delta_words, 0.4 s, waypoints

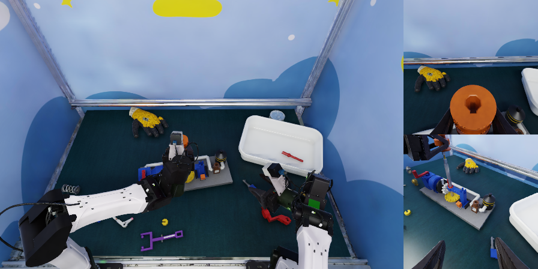R 185 685 356, -66 38 65, 71 0 71, 59. L -69 642 480, 5 17 98, 100 -1 -5, 44. Camera 883, 0 77 64, 100 0 0

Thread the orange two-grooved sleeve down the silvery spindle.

R left 1 tipnear 1 open 1 L left 2 down 20 cw 1 close 44
